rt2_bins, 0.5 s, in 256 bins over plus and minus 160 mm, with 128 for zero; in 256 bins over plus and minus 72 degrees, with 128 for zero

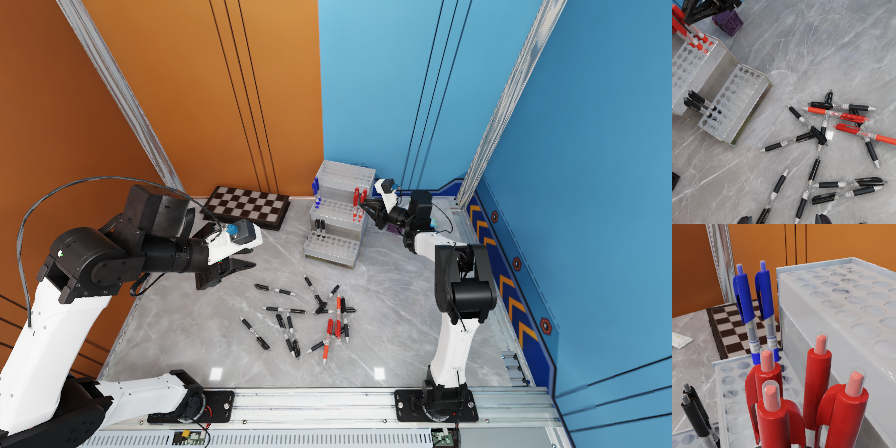R 516 -148 216, 57 82 -10, 82 -57 -5, 15. L 189 114 404, 39 -63 -68, -92 -25 -29, 28. Camera -126 -55 878, 65 0 -76, 0 -100 0

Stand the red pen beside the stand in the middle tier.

0 128 128 128 129 128 128 175 128 128 128 128 128 128 180
